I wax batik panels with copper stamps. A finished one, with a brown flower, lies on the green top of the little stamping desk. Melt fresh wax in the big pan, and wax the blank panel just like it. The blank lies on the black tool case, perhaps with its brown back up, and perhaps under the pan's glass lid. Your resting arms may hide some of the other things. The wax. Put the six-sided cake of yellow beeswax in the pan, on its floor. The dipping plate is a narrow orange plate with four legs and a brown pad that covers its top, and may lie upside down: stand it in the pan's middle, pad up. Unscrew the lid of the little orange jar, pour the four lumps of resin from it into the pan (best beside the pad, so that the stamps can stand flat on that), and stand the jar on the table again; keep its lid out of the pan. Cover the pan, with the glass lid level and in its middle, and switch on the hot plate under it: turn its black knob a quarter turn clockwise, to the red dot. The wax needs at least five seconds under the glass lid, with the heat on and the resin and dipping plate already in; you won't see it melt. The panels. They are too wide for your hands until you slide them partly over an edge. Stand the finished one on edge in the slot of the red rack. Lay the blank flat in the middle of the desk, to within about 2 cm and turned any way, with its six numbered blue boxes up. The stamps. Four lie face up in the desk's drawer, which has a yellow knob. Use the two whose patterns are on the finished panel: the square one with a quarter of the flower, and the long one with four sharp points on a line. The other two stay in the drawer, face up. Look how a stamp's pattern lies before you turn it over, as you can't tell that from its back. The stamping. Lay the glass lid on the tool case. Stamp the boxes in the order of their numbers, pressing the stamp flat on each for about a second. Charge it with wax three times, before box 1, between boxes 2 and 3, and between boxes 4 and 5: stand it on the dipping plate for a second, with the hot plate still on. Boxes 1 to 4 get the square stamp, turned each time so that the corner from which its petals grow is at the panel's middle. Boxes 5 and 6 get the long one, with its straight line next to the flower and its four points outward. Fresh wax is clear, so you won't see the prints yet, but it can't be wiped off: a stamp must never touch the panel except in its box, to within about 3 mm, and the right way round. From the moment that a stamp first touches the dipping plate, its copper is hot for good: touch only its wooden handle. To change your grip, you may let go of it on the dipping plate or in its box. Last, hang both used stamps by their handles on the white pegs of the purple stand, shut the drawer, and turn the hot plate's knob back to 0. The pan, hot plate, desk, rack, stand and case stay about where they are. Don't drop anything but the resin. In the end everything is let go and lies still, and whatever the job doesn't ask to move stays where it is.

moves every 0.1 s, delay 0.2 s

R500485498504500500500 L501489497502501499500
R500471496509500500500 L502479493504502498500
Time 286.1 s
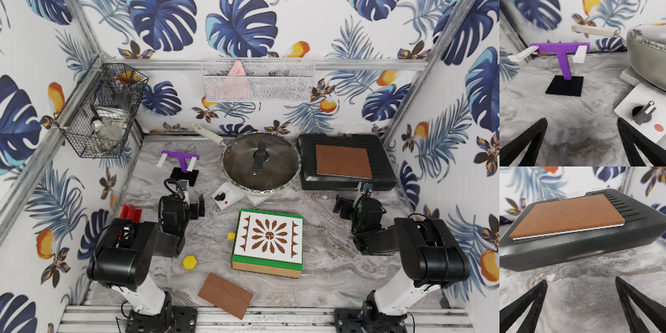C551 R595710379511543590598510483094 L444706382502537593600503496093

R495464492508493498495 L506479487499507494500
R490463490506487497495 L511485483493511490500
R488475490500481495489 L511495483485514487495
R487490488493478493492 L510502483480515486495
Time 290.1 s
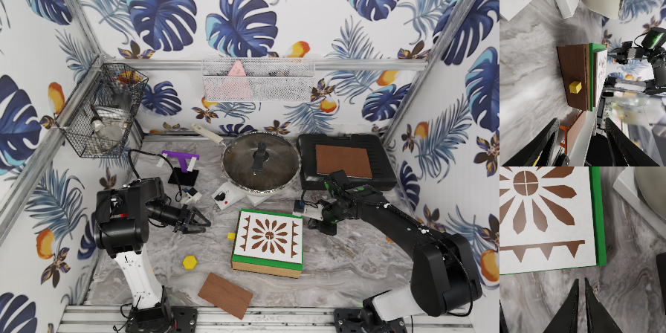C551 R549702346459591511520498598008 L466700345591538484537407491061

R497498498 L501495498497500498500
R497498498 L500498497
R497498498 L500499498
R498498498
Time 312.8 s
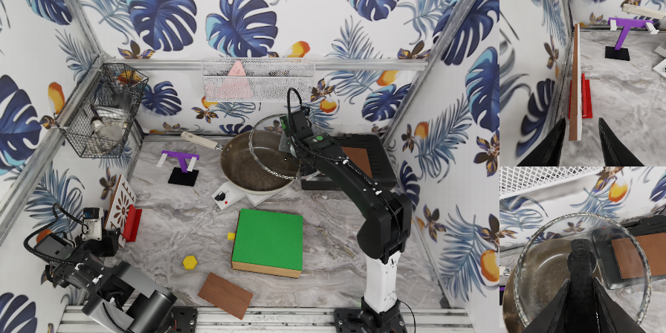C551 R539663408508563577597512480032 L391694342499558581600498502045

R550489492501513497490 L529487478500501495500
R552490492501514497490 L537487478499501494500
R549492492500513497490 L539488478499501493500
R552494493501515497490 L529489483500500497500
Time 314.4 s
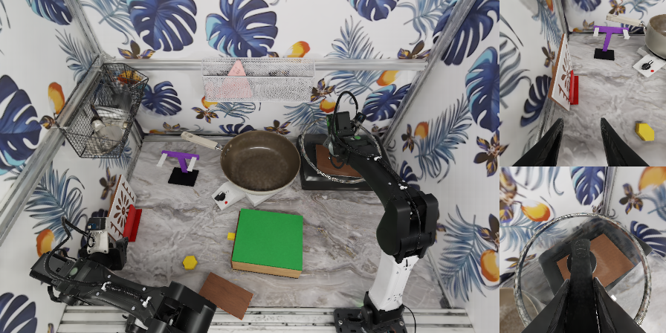C551 R584670411539563567579514440032 L403684330497557582600500503049

R514528494493505494490
R513530495492505494490
R513532495491505494490
R512533494491505493490
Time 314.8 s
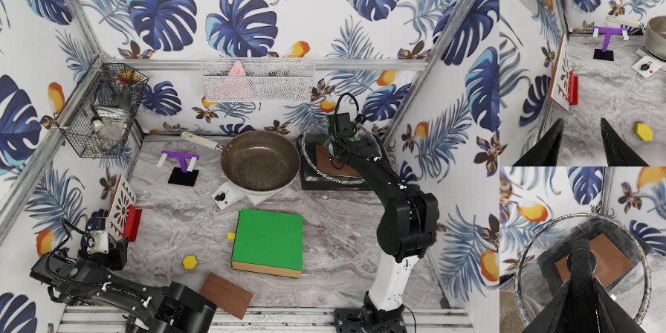C551 R584671411540563567578515440032 L403684330498557582600499503049

R512531494491505493490
R512526493492505494490
R512526493492505494490
R512526493492505494490
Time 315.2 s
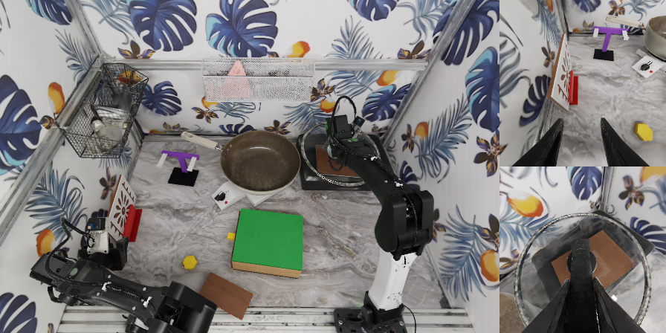C551 R584676412540564565578512439032 L403684330498557582600499503049

R512525493492504493490
R512523493493504493490
R512521492493504493490
R512519492493504494490
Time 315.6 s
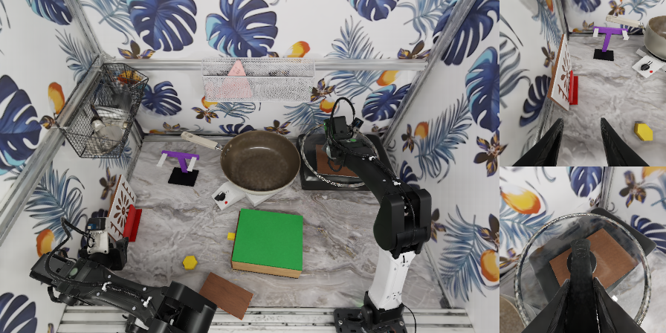C551 R584678412541565564578511439032 L403684330498557582600499503049

R512520492493504493490
R512520491493504493490
R512519491493504494490
R510515492494504495490
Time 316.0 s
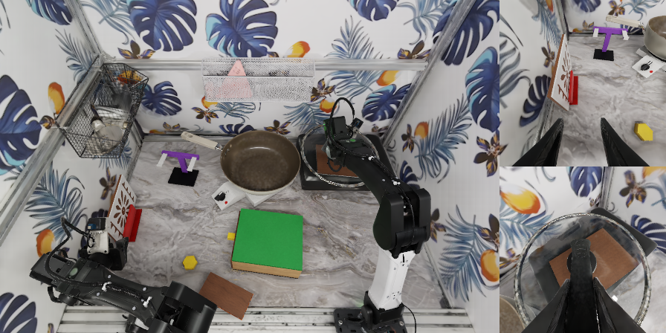C551 R585678412541565563578511438032 L403684330498557582600499503049

R507507494496502497490
R504501495498501498490
R502498496
R501498497
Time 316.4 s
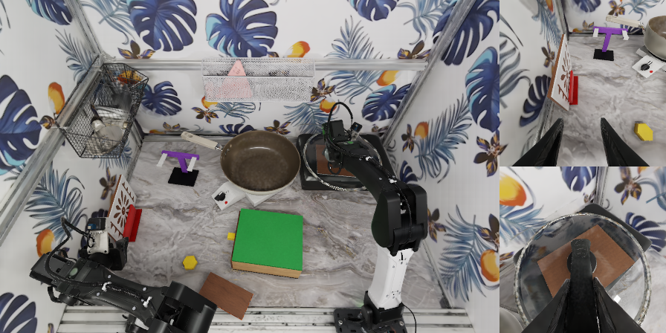C551 R587683411546566559576505436032 L403684330498557582600499503049

R500498497
R500498497
R500497498
R500496499
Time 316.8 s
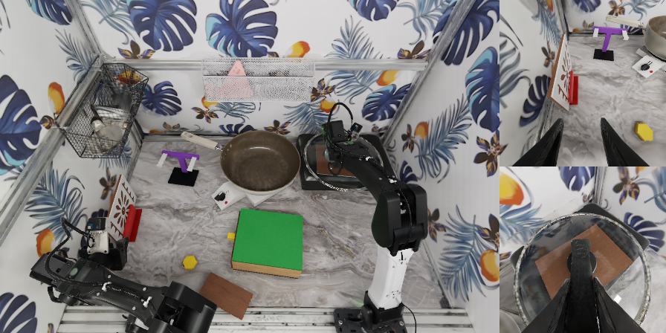C551 R587683411546567559576504435032 L403684330498557582600499503049

R500495499
R500495500
R499495500
R500495500
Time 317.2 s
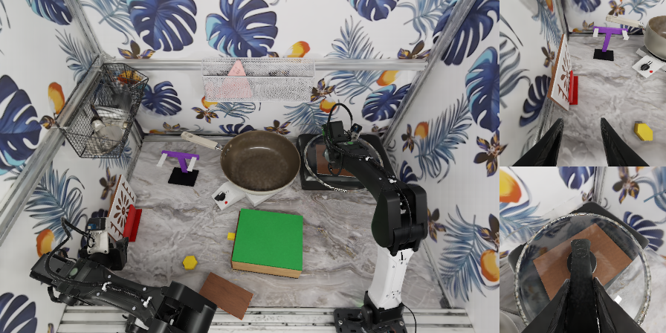C551 R587684410546567558576503435032 L403684330498557582600499503049

R499497499499500501490
R499498498497500503490
R499497501498501502490
R500494506
R498495510502501503490
R497500511502500503490
R497508510
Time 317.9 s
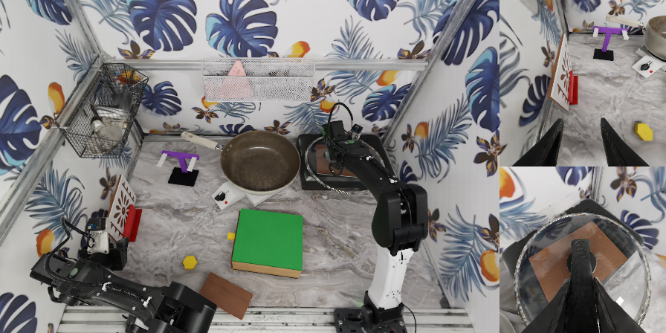C551 R588683409547569555576500435032 L403684330498557582600499503049

R497512510499500502490
R497514510
R497516511
R497516510
R498516509499500502490
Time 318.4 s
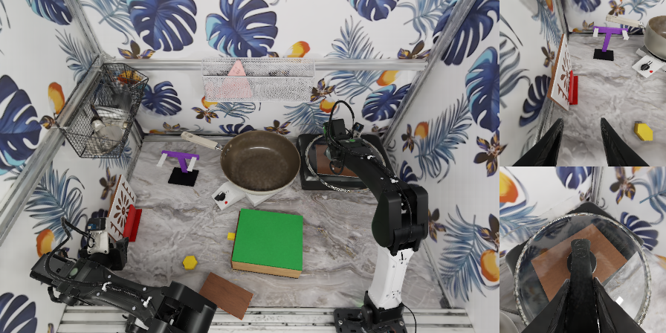C551 R589683409547568556576501435032 L403684330498557582600499503049

R497514509
R497514509
R496514509
R496514509
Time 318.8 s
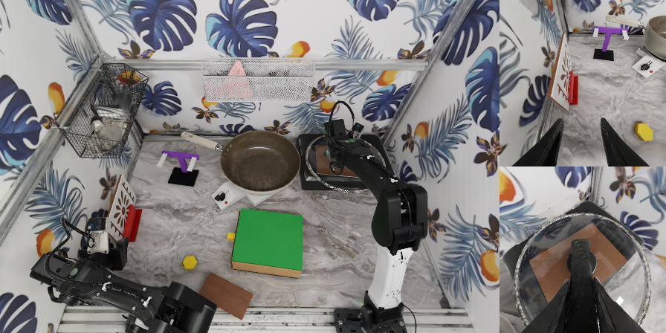C551 R589683409547569555575501434032 L403684330498557582600499503049

R496514509
R496512509
R497506507
R498502503
R498501500
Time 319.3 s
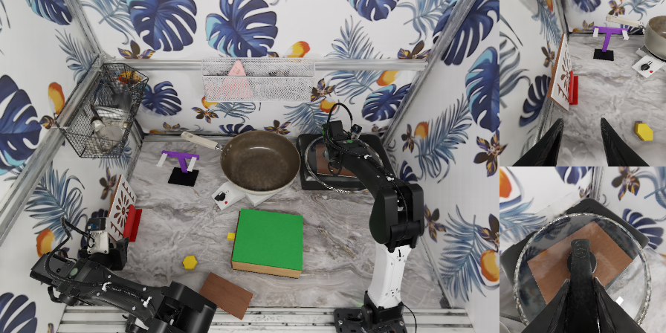C551 R589686411547569555575501434032 L403684330498557582600499503049

hold
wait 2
R498501499
R499501499
R499501499
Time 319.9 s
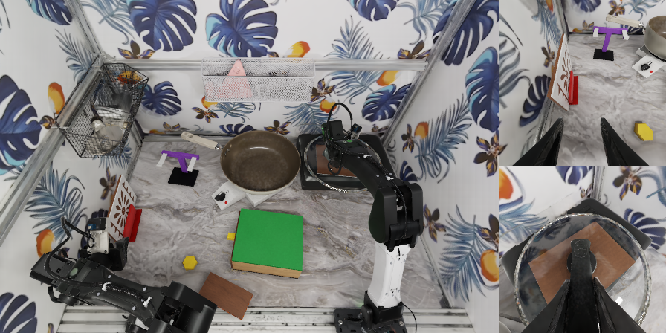C551 R588686412547569555575502434032 L403684330498557582600499503049

R499501499
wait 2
R499501499499499501534 L509489507503503497500
R499501499499499501534 L517478514506505494500
R499503498498499500529 L517477514506505494500
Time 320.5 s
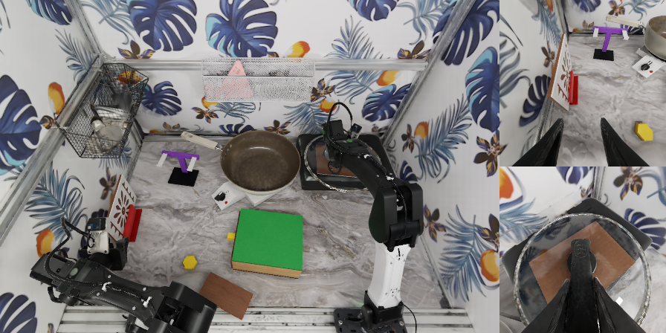C551 R588686412546569555575502434034 L403684330498557582600499503049

R501519488491499499500 L519466517509507496506
R501529483487499499500 L519460519510508497506
R501530483487499499500 L522454523511510497500
R500527485489499499500 L516463518509508498500
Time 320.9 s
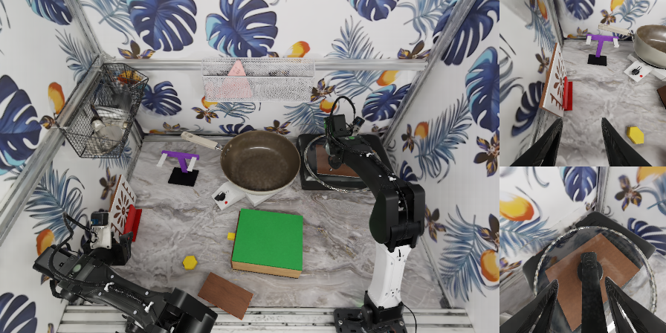C551 R588679416546564562575510434064 L407680333504553585600496498053

R500520490492499500500 L515463518509507498500
R499511495495499500500 L517462519510508498500
R498506499 L522454523512511498500
R498504501 L515461518510508499500
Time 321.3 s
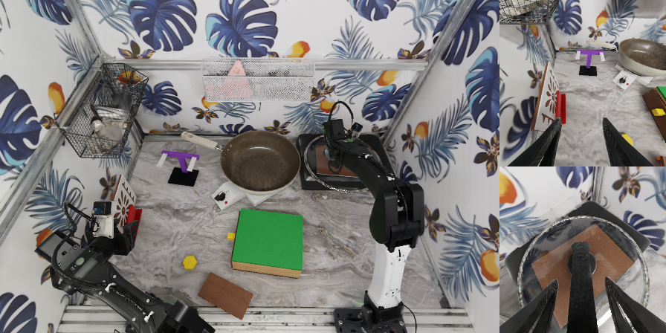C551 R589685412547568556575503434064 L413671338513547587599495488054

R497499497498500501500 L515460517510507499506
R497495493497500500500 L518459518510508499506
R497491490497501499500 L523453522512511499500
R497488493 L516460517510508500500
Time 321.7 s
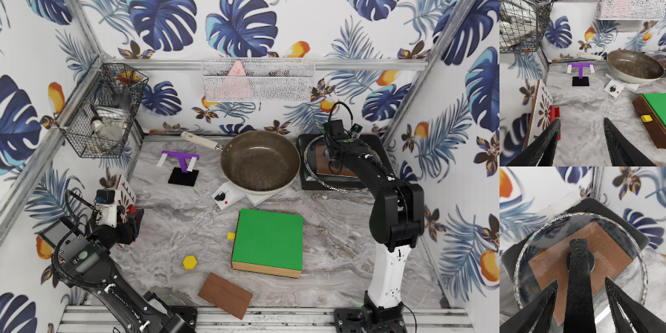C551 R589686410547570554575501434064 L418662344521540589598495479058

R488473489501497501500 L520453520512509500500
R477458484503493501500 L526447525513512498500
R465445473504489502500 L534437531516516498505
R457438465506486502500 L534431532517516498505
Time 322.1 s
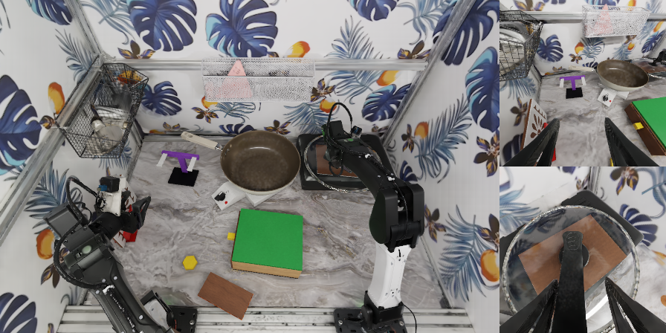C551 R588687407547573549576495435064 L425652349531532590595497468060

R459448462505486502500 L526446524514512498500
R464466462502488500500 L519461515510508499500
R468482465499490499500 L513476509505506499500
R468491466498490499500 L509480504504504500500
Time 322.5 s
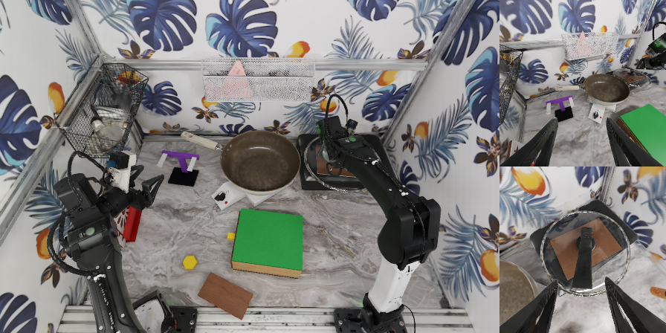C551 R576670398538571560584501445064 L436638358547521586588499452064

R468492465499491499500 L506482503504502500500
R468488465501491500500 L504485501504501500500
R479487476502495501500 L504486501504501500500
R480489477502496501500 L504487500504501501500
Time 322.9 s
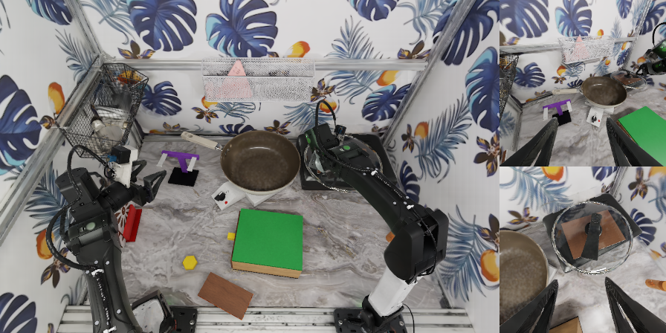C551 R564668387531573561590498456064 L437636359550519585586498450064

R478492475502496500500 L504488500503501501500
R471494469502494500500 L503489500503501501500
R479492475503496500500 L501490500
R481491477503497501505 L500494500
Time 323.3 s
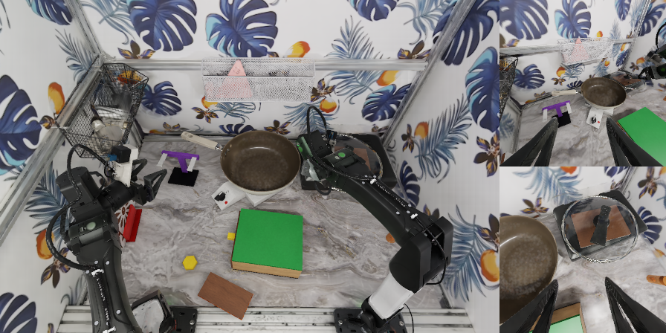C551 R556668380526574563593498464064 L438635359550518584586499449064

R480492476503497500505
R475495471503496500500
R480495477503497500500
R482495478503498500500
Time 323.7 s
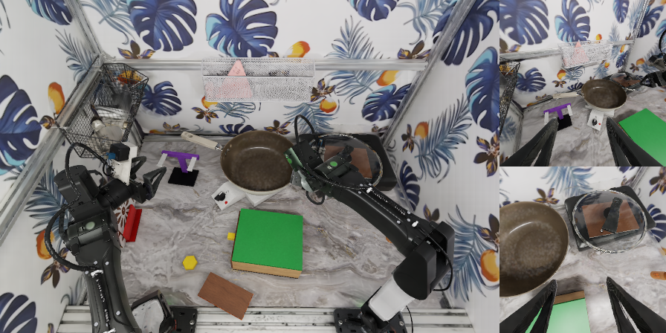C551 R547668373520574564596498472069 L438633359550517585586500449064

R481495478503498501500
R474497473503496500500
R480497478503497500500
R482498479503497501500
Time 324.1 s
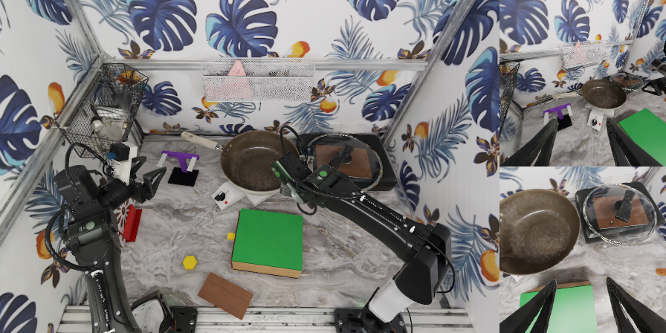C551 R538669365515575565598498479069 L438633359551517585586500449064

R481500479503497501500
R474501475503495501500
R478498480503496501500
R479501481503497500500
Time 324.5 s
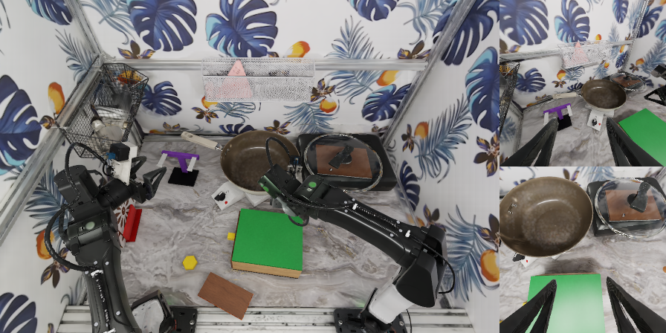C551 R529671358510575565599498487069 L438633359551517585586500449064

R478504481502497500500
R471508477502495499500
R476508482501496499500
R475508483501497499500
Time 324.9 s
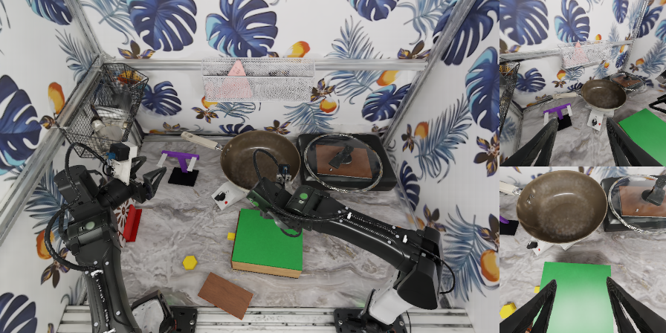C551 R520671351503575566600500495069 L438633359551517585586500449064

R474507483502497500500
R466507478502495501500
R472504483502496501500
R471503485503496502500
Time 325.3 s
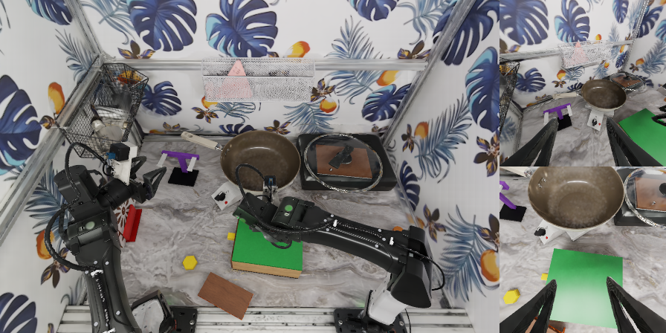C551 R512676344500577564600498503069 L438633359551517585586500449064

R469503485502496503500
R462506480502494503500
R468504484502495503500
R468505484502495504500
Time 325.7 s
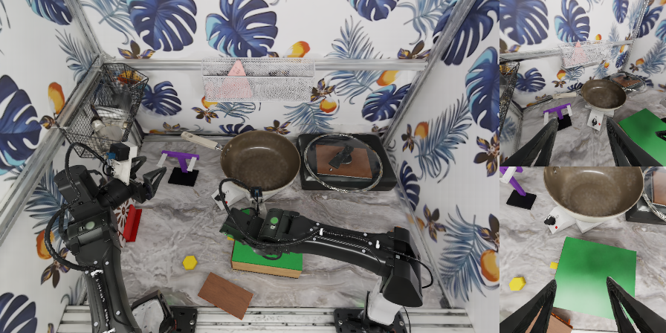C551 R503679337496578563599497510069 L438633359551517585586500449064

R466506483501494504500
R459508478501493504500
R465507482500494504500
R466509482500494503500
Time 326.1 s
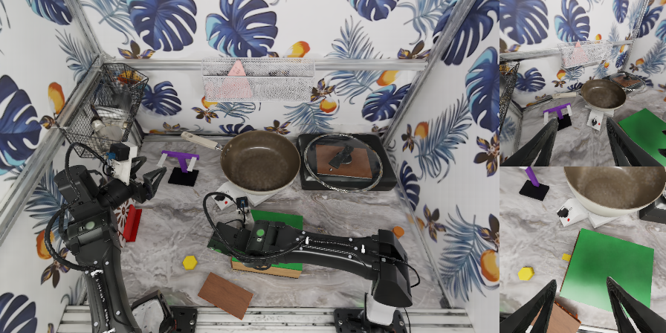C551 R495683332492578562598496518069 L438633359551517585586500449064

R465510482499493503500
R458512478499491504500
R466510480499492503500
R466512481499491503505
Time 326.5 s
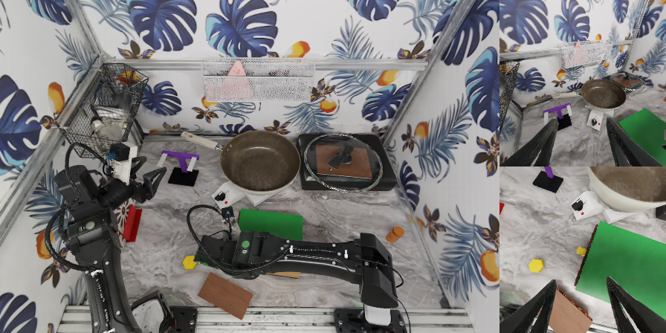C551 R485687326487579561597497525069 L438633359551517585586500449064

R463511481499491503505
R456514479499489503500
R464512481499490502500
R465515482499489502500
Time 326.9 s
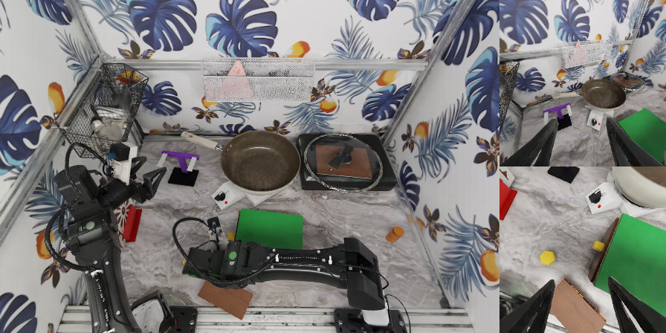C551 R477692321482580558595498533073 L438633359551517585586500449064

R463516484498488502500
R456518483498486503500
R462515484498488503500
R467517489499490503500
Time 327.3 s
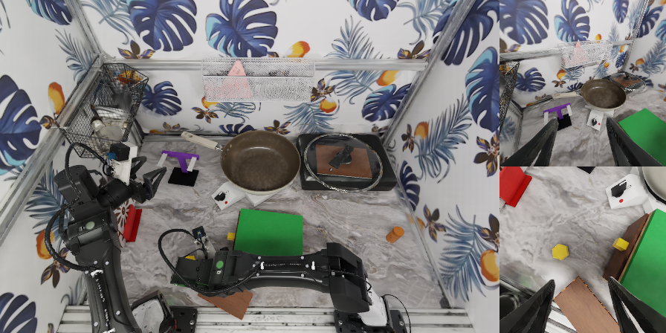C551 R467697317477581554591498542073 L438633359551517585586500449064

R471515495500493504500
R472515499500494505500
R475514500500495504500
R477511501500496504500
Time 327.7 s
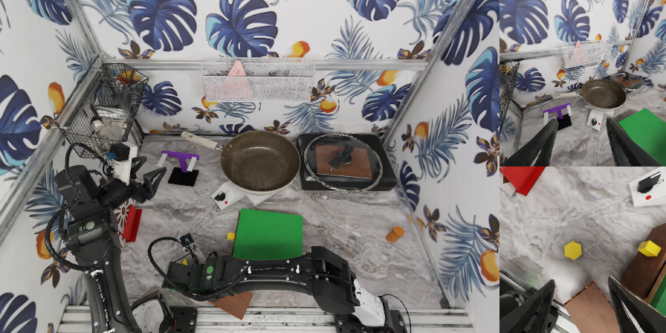C551 R460704314472582550587499550073 L438633359551517585586500449064

R480506500500497504500
R485505501500498503500
R490505503
R492506505501500501500
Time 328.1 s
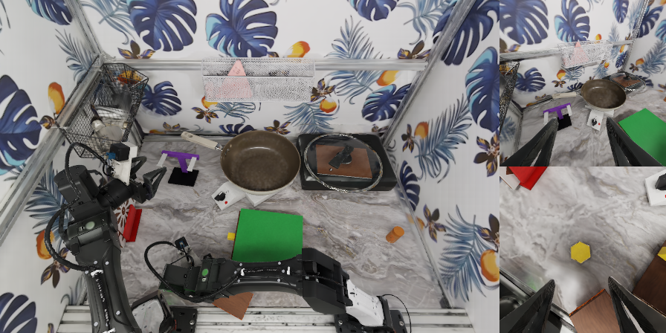C551 R456708314470582548585500553073 L438633359551517585586500449064

R493508506
R494510506501501500500
R495509505
R494505504
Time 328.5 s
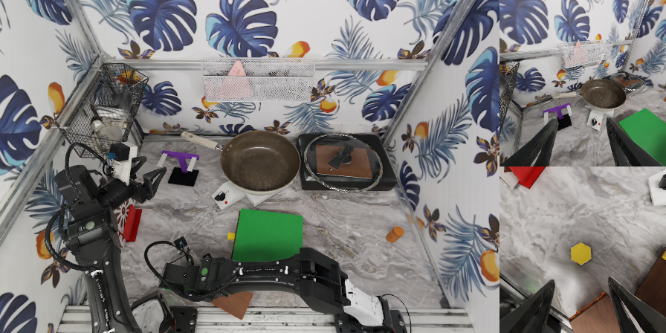C551 R455710315470582548585500553073 L438633359551517585586500449064

R493502503
R493501502
R494501502
R494501502
R494501502
R494501502
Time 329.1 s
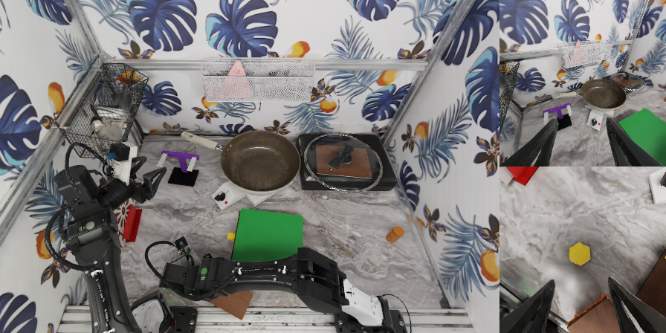C551 R456711315471583548585499553073 L438633359551517585586500449064

R496500502
R497499502
R499498501
R500498501
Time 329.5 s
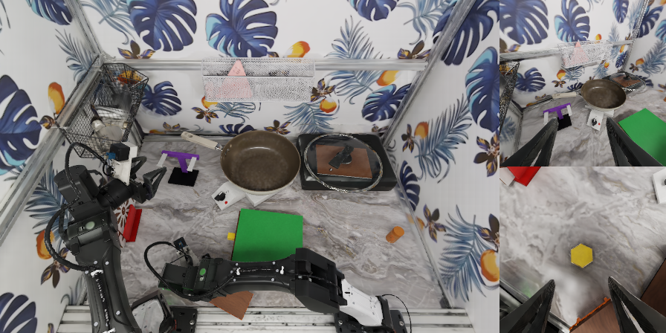C551 R454712316470582548585500553073 L438633359551517585586500449064

hold
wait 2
R495504504500498501500
R489508507500496502500
R487518511500496502500
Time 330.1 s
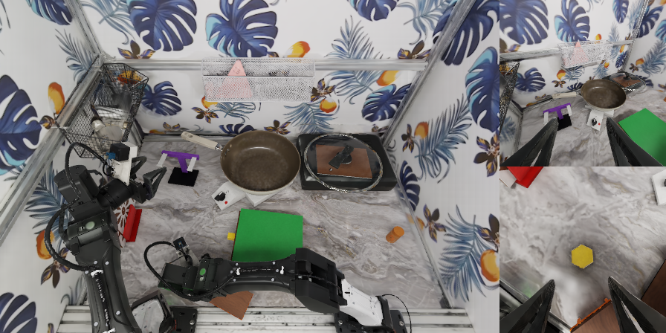C551 R454712316469582549585500553073 L438633359551517585586500449064

R487526513499496501500
R489529512499497500500
R490527510498497500500
R492519506498498500500
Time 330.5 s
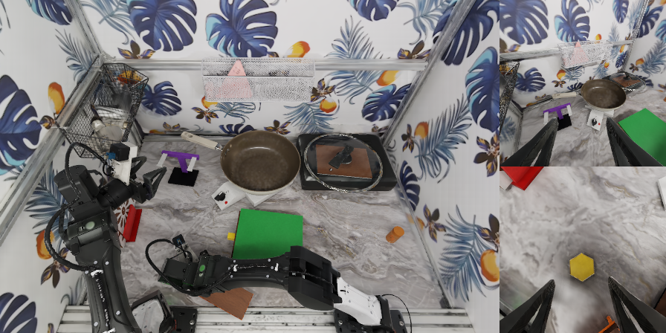C551 R452717321468581550584499554073 L438633359551517585586500449064

R494513502498498500500
R495507499497498501500
R496504496497498501500
R497503496497498501500
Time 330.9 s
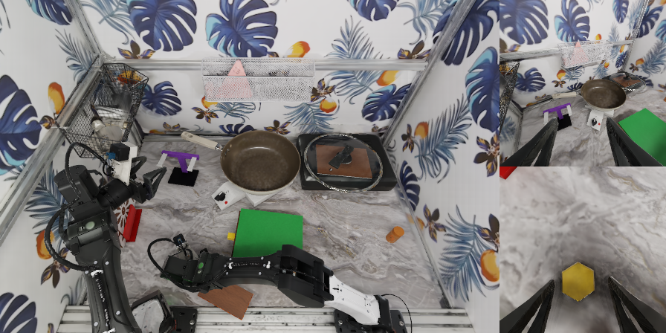C551 R451723324469581550584498554073 L438633359551517585586500449064

R497504496497498500500
R497504496497498500460
R498504496497499500460
R500504496498499500460
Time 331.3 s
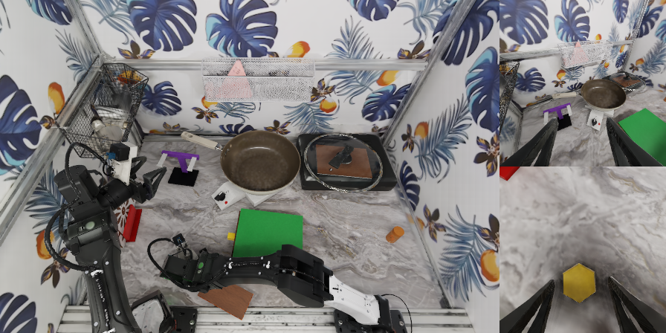C551 R450723324469581550584498555064 L438633359551517585586500449064

R501504497498499499460
R501504497498499499460
R501504497498499499460
R501495498499499501490
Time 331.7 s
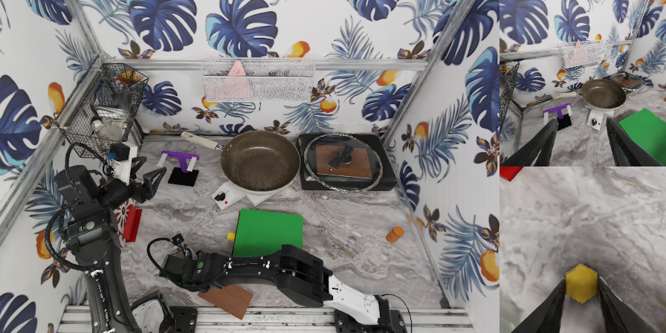C551 R449723324468581549583499555043 L438633359551517585586500449064

R502486498499500502490
R506472502499498502490
R511458505498496502490
R519443515498495502490
R524429525499495502490
R527423535500496503490
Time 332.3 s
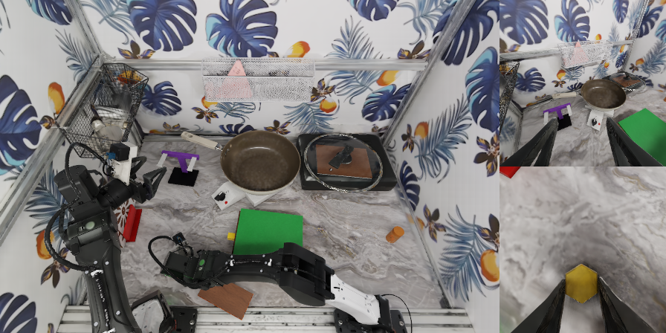C551 R451721324467583546582500557043 L438633359551517585586500449064

R531427539501496502490
R534436540501496501490
R535441540501495501490
R532447536501496501490
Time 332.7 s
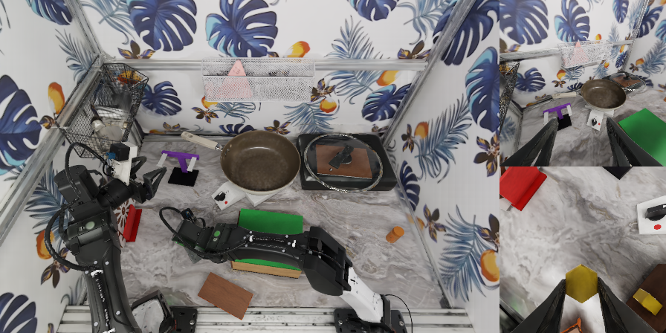C551 R459704336465583543581504559043 L438633359551517585586500449064

R528449533502496502490
R524451529502496503490
R524454528503496503490
R525455529503497503490
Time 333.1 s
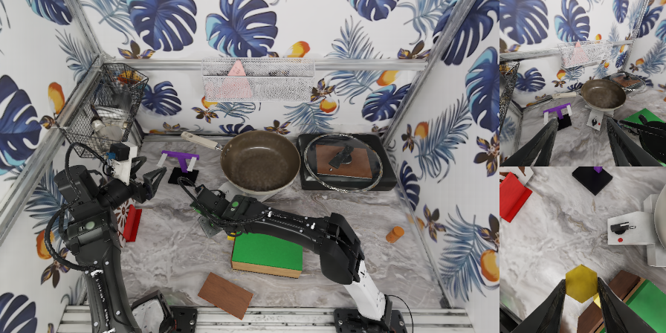C551 R469695350466585540580504560043 L438633359551517585586500449064

R526456531504498504490
R518460520504498504490
R519462520504498504490
R520462524504498504490
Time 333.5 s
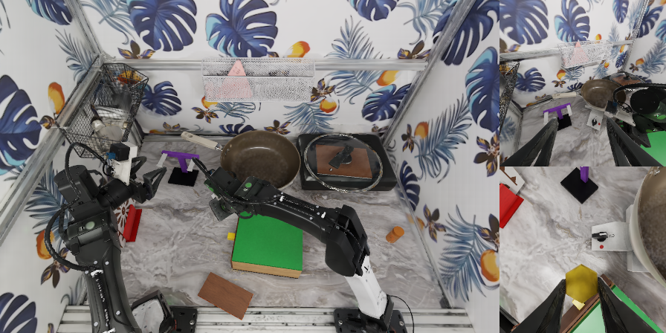C551 R477691361466585539580504560043 L438633359551517585586500449064

R523462530505498504490
R519464523505499504490
R520469525505500503490
R520473525505499503490
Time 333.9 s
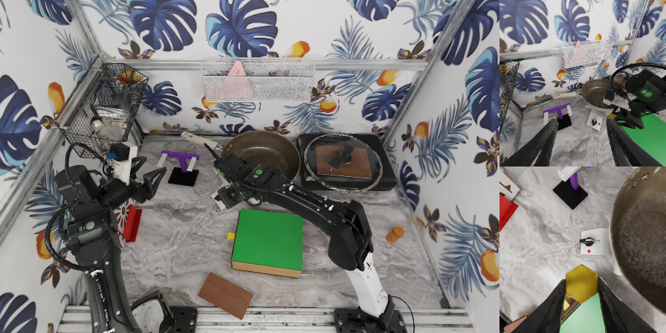C551 R483687369465585539579505561043 L438633359551517585586500449064

R521474530505499503490
R517478523504499503490
R518483527505500502490
R517491527504500501490
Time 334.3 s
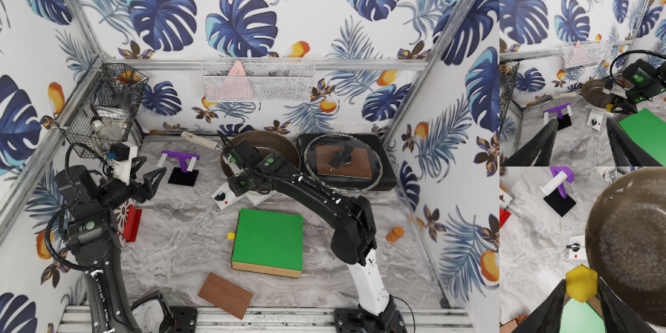C551 R489684378464584541580505560043 L438633359551517585586500449064

R518494533504500501490
R512495526504500501490
R515500528504501501490
R515502528505502501490
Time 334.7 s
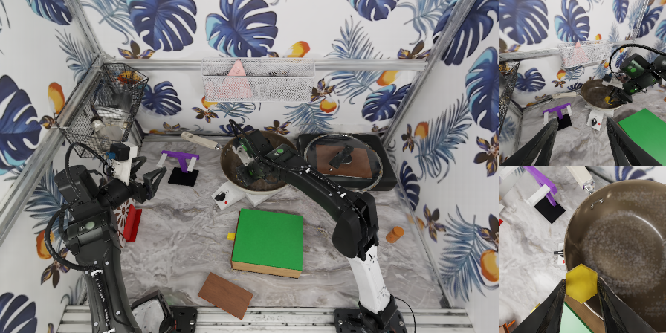C551 R496683387464583543581505558043 L438633359551517585586500449064

R515504534506502501490
R510502527505501501490
R511506529505502501490
R511507530507503502490
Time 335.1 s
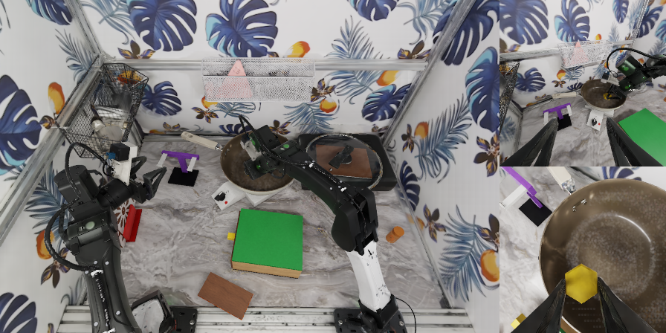C551 R502687395466583545583503556043 L438633359551517585586500449064

R512509535508504502490
R509506528507503502490
R509516525506503501490
R508523523505503500490
